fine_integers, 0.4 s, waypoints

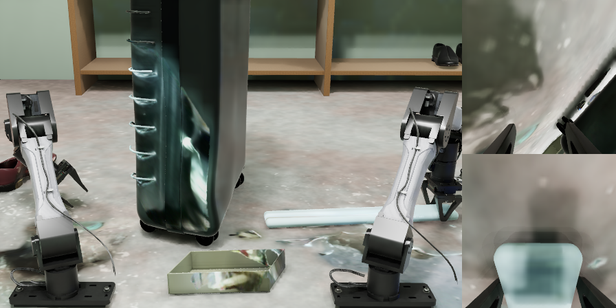R 391 -560 19, -1 1 -100, -100 -9 1, 77. L 421 398 44, 8 -66 -74, 43 -65 63, 53. Camera -1019 -22 663, 94 0 -33, 1 -100 0
39129,-55955,1892,-23190,21137,185,7666,42063,39843,4399,23438,5756,-1067,5305

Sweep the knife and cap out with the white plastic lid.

39182,-55979,1513,-23181,21131,108,5950,42063,39843,4399,23438,5756,-1066,5278
